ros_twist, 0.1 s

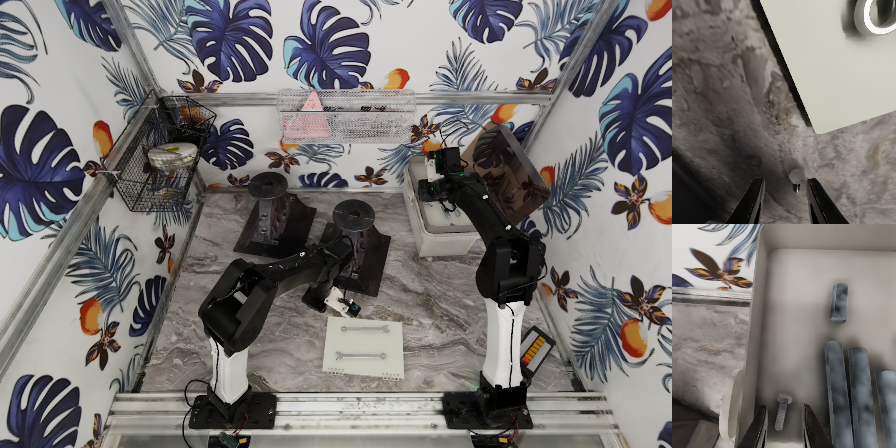R 586 -229 165, 64 6 -77, 9 -100 0, 25. L 273 106 26, 6 7 -100, -88 48 -1, 29. Camera -131 64 893, 63 0 -78, 0 -100 1

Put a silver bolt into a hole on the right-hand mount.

right_twist: {linear: {x: 0.000, y: 0.000, z: 0.000}, angular: {x: 0.00, y: 0.00, z: 0.00}}
right_gripper: {position: 0.025}
left_twist: {linear: {x: 0.004, y: -0.001, z: 0.000}, angular: {x: -0.04, y: 0.01, z: -0.01}}
left_gripper: {position: 0.029}
